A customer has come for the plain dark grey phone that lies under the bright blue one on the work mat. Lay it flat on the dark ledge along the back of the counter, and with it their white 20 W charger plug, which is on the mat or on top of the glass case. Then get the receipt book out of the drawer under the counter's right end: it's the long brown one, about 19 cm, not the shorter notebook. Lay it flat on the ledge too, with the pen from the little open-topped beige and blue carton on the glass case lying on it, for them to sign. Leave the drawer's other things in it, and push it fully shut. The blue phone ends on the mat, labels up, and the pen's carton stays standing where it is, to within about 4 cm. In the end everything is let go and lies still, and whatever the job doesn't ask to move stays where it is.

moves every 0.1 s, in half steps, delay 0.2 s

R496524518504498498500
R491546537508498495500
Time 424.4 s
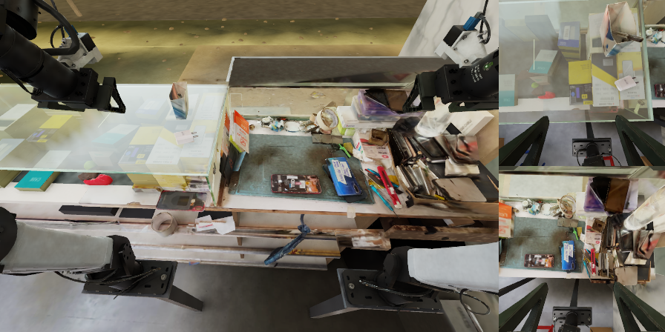C550 R593563340502587549600499498092 L418564345502588548600502491092

R491542527506498495500
R486542519506500495500
R482544526513500493500
R480552524513500493500
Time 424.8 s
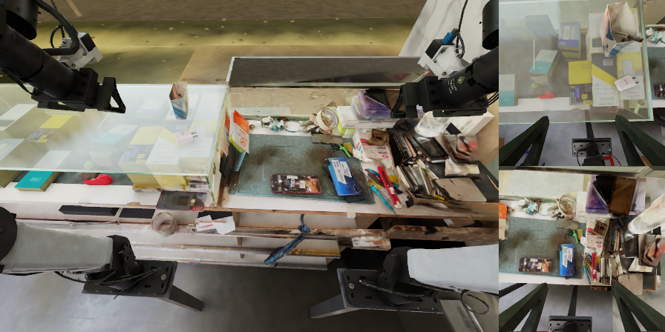C550 R593570345502586550600498500092 L418564345502588548600502491092

R478562518512500495500
R477564516512502495500
R477560512512502495500
R475562508512502495500
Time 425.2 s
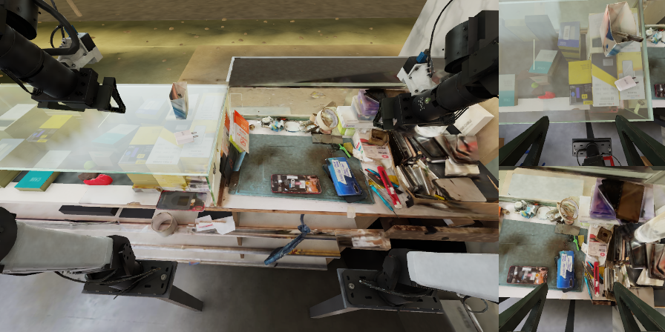C550 R589581352504582557600493502092 L418564345502588548600502491092

R474564504516502496500
R476560500514502497500
R475562492512502497500
R473564491516502498500
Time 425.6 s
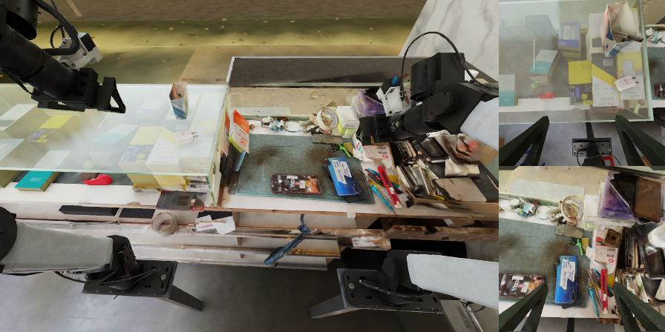C550 R584593354506577563600491503092 L418564345502588547600502491092

R477560486514502499500
R480558480512502499500
R482548480512502499500
R484540479512502501500
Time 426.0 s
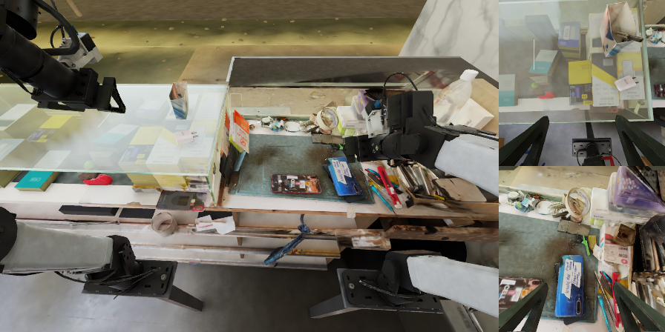C550 R580605353506573568599489504092 L418564345502588547600502491092

R488530483512504501500
R491520489510504501500
R495518492504504500500
R498514496500502500500
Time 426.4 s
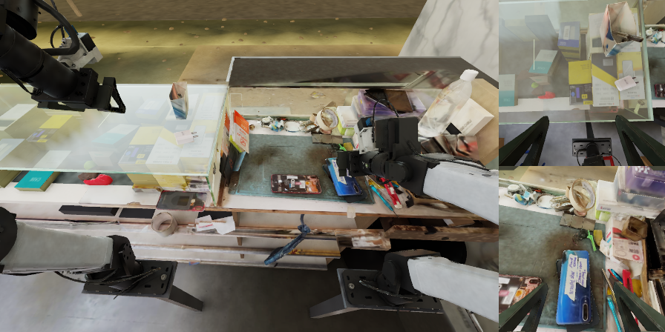C550 R577613350505569572599488504092 L418564345502588547600502491092

R500512498498502500500
R500516500496502500500
R500518498494502501500
R500520498494502501500
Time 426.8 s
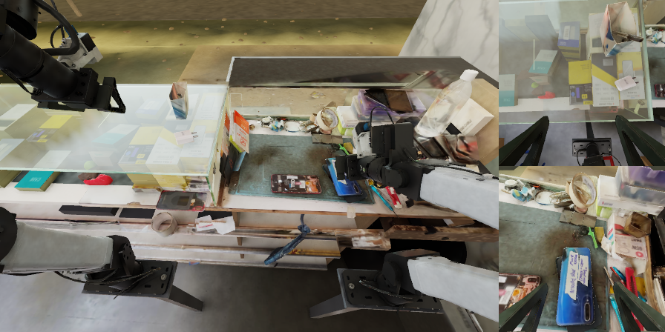C550 R577616350506570571599488503092 L418564345502588547600502491092

R500516500
R498510500
R498504500
hold
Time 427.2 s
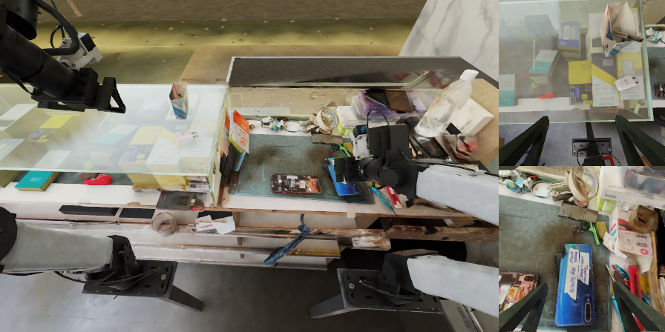C550 R577619349506572569599488504092 L418564345502588547600502491092

hold
R497512510495502515500
R496524520491500529500
R491532529487498537500
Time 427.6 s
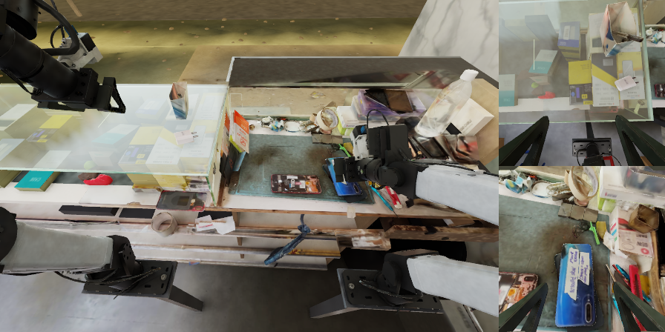C550 R577619349506572569599488503092 L418564345502588547600502491092

R486524538494498543500
R481502536501496534500
R483498530504496524500
R487498527506494516500
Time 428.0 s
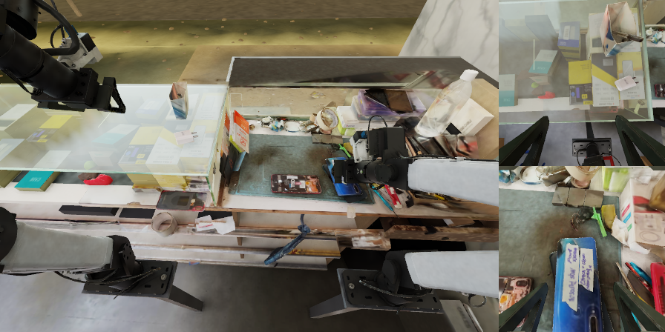C550 R577628351497579562600503501092 L418564345502588547600502491092

R490504525505496512500
R496500518503498508500
R495500515503498506500
R497502514503498506500
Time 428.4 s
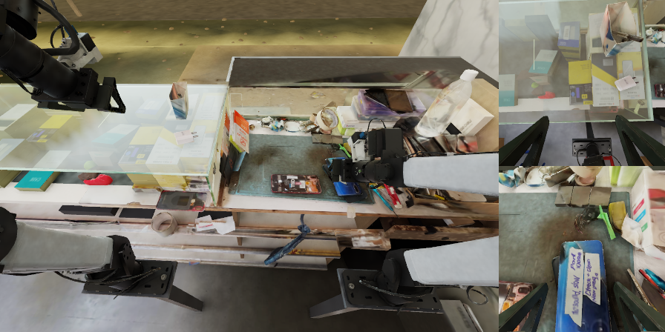C550 R576631354491578562600509502092 L418564345502588547600502491092

R499506514503500506500
R499510510
R499512508
R498512504
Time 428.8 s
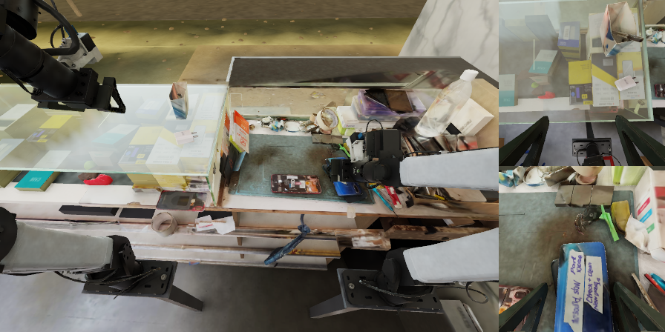C550 R575632355490577563599510503092 L418564345502588547600502491092

R500510498
R500504498
hold
hold
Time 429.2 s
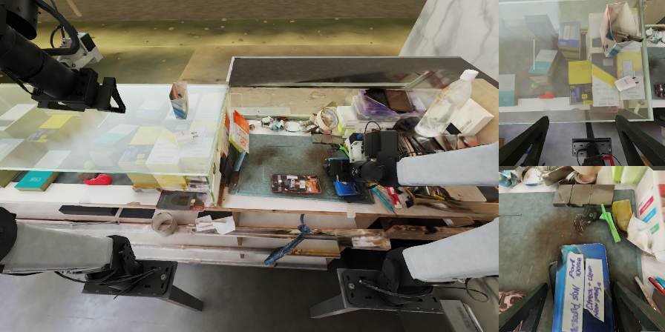C550 R575634356490577563599510502092 L418564345502588547600502491092

R500500500500498504494
R500502500500498504494
R498502500500498502488
R498502498500498502488
R498502498500498502488
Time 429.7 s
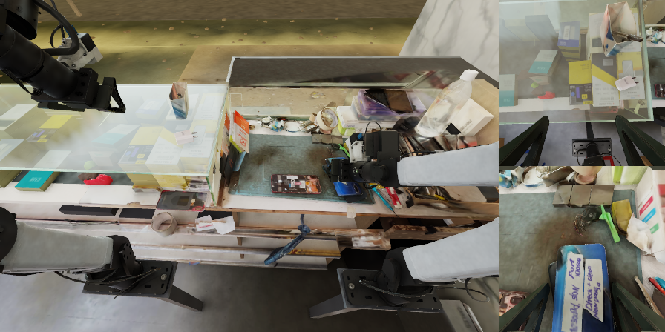C550 R575633356490577563599511502085 L418564345502588547600502491092

R498502498500498502488
R498500500500498502488
R498500500500498502488
R498500500500498502494
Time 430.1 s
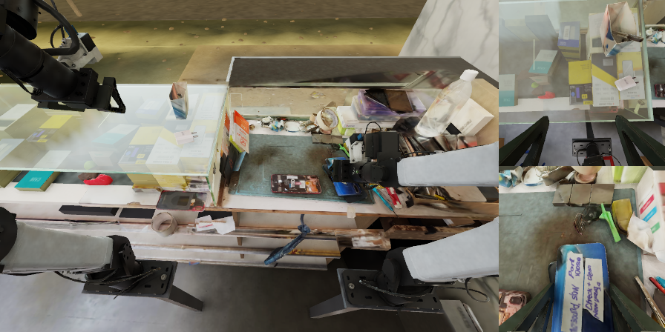C550 R575634356490577563599511502072 L418564345502588547600502491092

R498500500500498502494
R498500500500498502494
R498500500500498502504
hold
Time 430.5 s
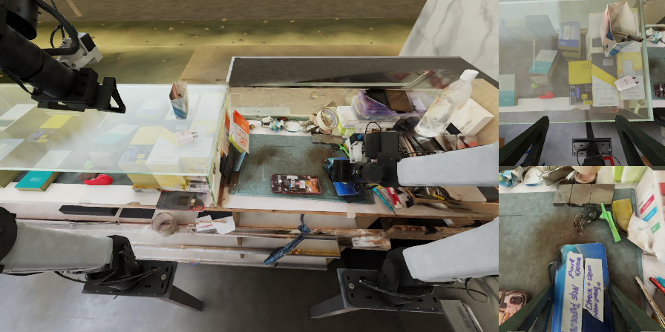C550 R575634356490577563599511502072 L418564345502588547600502491092

hold
hold
R499474512508500499500
R500448526516500500500
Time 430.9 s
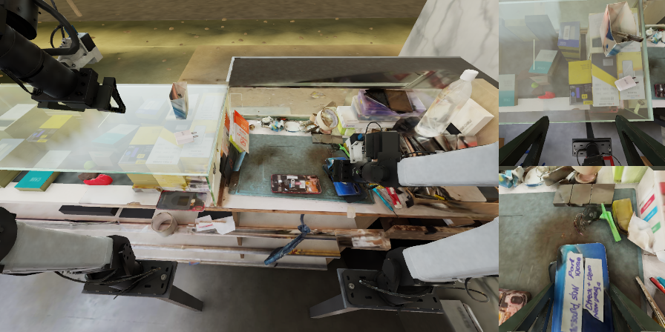C550 R575634356489577563599512503072 L418564345502588547600502491092

R495406535520500500500
R494366543524500500500
R470368567526502498500
R449392581524502496500
R440432570512504495500
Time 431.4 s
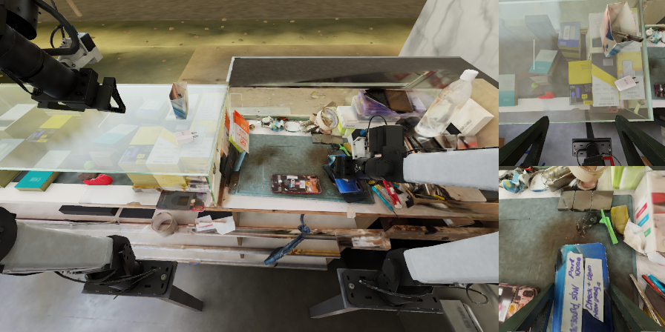C550 R575629355488578562599513503072 L418564345502588547600502491092

R444466562501506494500
R446476563501510494500
R444474568503510494500
R442472568503510494500
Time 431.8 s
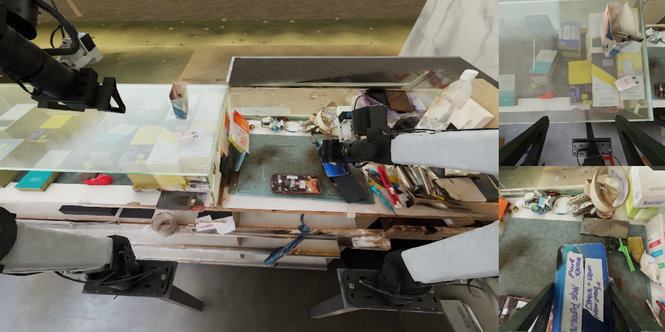C550 R563621366486575565599512508072 L418564345502588547600502491092

R440472570503510494500
R442472568505510493500
R448482563507510493500
R453494559507510493500
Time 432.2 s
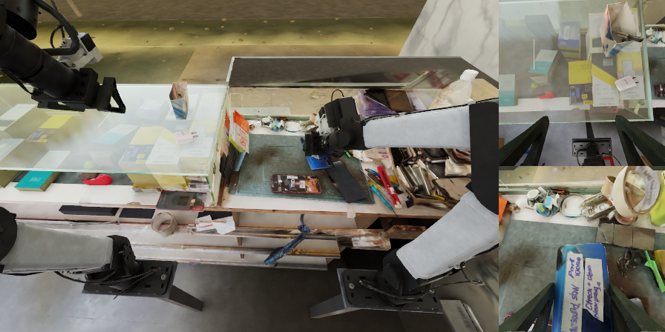C550 R553623374488579561599509508072 L418564345502588547600502491092

R468508547508510495500
R482512540510510497500
R493498533510508497500
R497494528510508497500
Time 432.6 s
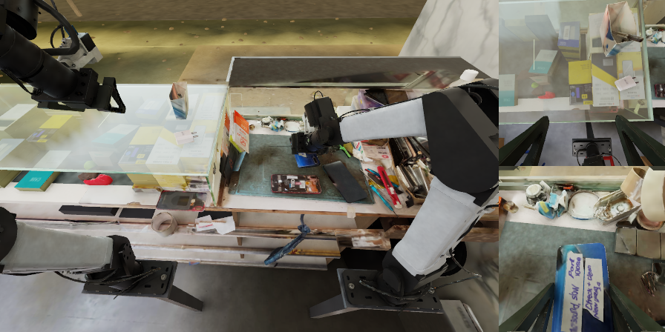C550 R546628379490580559599507507072 L418564345502588547600502491092

R497494526512506497500
R495494527512506497500
R498498518510506497500
R499500514508506497500
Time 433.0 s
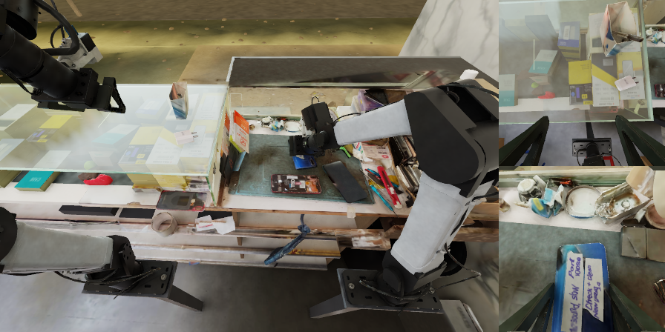C550 R545633382490579560600508506072 L418564345502588547600502491092

R501500510506506495500
R503506506504506496500
R503508506506504495500
R502508504504504496500
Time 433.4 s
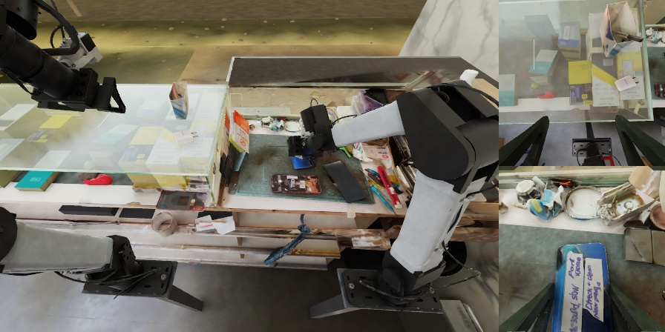C550 R545634383490578561600508506072 L418564345502588547600502491092

R504508500501504494500
R504508498499504494500
R504508498499504494500
R504508498499504494500
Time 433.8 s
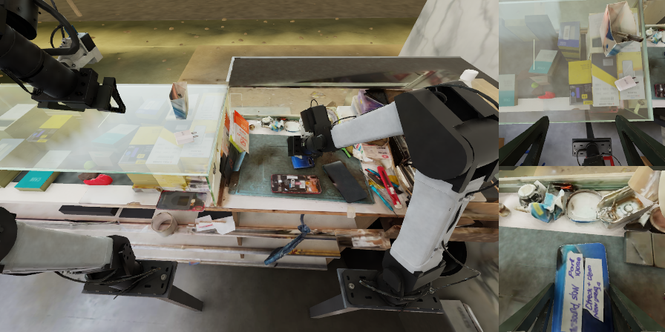C550 R544634384490577563599509506072 L418564345502588547600502491092

R504508498499504494500
R504508498499504494500
R504508500500504496500
R504506498
R504506498
R504506498
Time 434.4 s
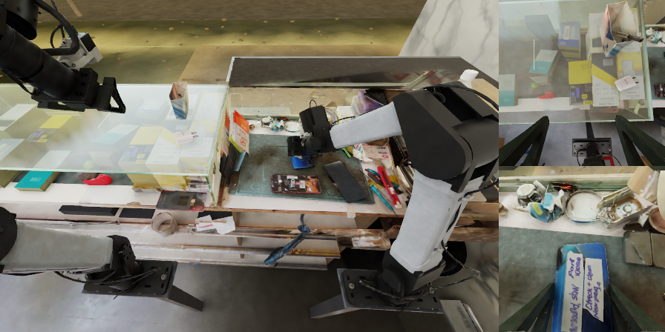C550 R544634384491577564600507505072 L418564345502588547600502491092

R504506498
R504506498
R504506498
R504506498498502498514
R504506498498502498514
R504506500498502498509
R506506497
